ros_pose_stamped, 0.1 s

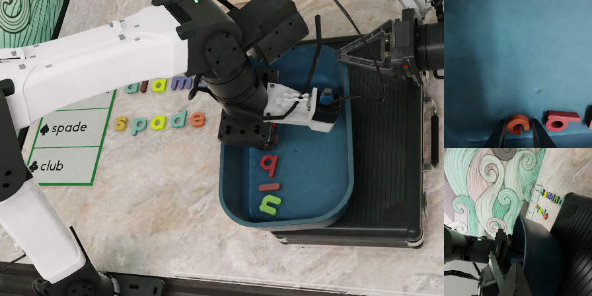R 320 -48 132, -1 100 -4, 24 -3 -97, 0. L 233 66 79, -1 2 -100, -100 -2 1, 28. Camera -121 -205 779, 40 40 -83, 17 -92 -36
right_pose: {position: {x: 0.3204, y: -0.0483, z: 0.1321}, orientation: {x: -0.714, y: -0.091, z: -0.078, w: 0.689}}
right_gripper: {position: 0.0000}
left_pose: {position: {x: 0.2333, y: 0.0661, z: 0.0786}, orientation: {x: -0.713, y: 0.701, z: 0.011, w: 0.004}}
left_gripper: {position: 0.0276}

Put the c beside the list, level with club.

right_pose: {position: {x: 0.3204, y: -0.0485, z: 0.1321}, orientation: {x: -0.714, y: -0.091, z: -0.079, w: 0.690}}
left_pose: {position: {x: 0.2337, y: 0.0657, z: 0.0818}, orientation: {x: -0.713, y: 0.701, z: 0.005, w: 0.004}}
left_gripper: {position: 0.0176}
